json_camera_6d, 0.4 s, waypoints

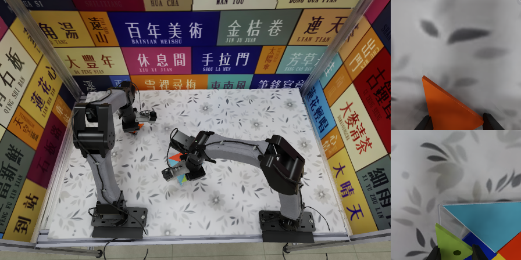R -30 179 887, -23 59 78, -41 -78 47, 32. L -282 -6 1037, -1 50 87, 20 85 -49, 49. Camera 906, 1 -51 -86
{"right": {"position": [-0.030, 0.179, 0.887], "rotation": [-0.884, 0.207, -0.419, -0.407, -0.783, 0.471], "gripper": 0.032}, "left": {"position": [-0.282, -0.006, 1.037], "rotation": [0.979, -0.170, 0.110, 0.202, 0.849, -0.488], "gripper": 0.049}}

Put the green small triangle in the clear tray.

{"right": {"position": [-0.034, 0.180, 0.893], "rotation": [-0.882, 0.200, -0.428, -0.406, -0.782, 0.472], "gripper": 0.027}, "left": {"position": [-0.282, -0.006, 1.037], "rotation": [0.979, -0.170, 0.111, 0.203, 0.848, -0.490], "gripper": 0.043}}
